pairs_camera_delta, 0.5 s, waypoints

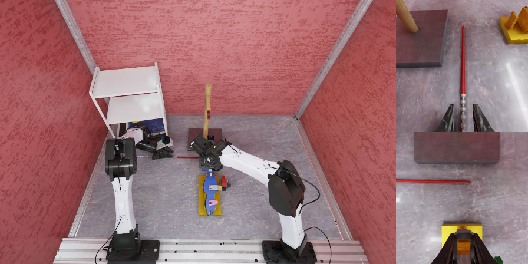R 57 146 903, 1 27 96, 100 -1 0, 24. L -143 115 1020, 84 34 42, -1 78 -62, 23. Camera 901, 1 -63 -77

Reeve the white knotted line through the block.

R: position x=+3 y=-15 z=-56 rotation rx=+15.9 ry=+0.7 rz=+0.7 grip=-11 | L: position x=+1 y=+1 z=-2 rotation rx=-0.7 ry=+0.2 rz=-0.5 grip=+1
